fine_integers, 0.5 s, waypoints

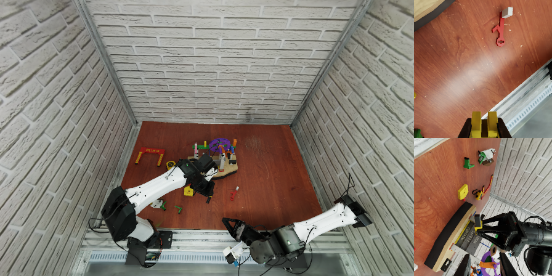R 47 -35 176, 56 74 -36, -8 48 87, 31. L 176 36 144, -5 -40 -92, -49 -79 37, 24. Camera -107 56 915, 62 -1 -79, 1 -100 2
4663,-3518,17637,3108,21920,13305,3052,17561,3633,14417,26368,-7042,727,2373

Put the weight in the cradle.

10878,540,13904,4072,19473,12185,3080,17593,3619,14421,26384,-6996,746,0
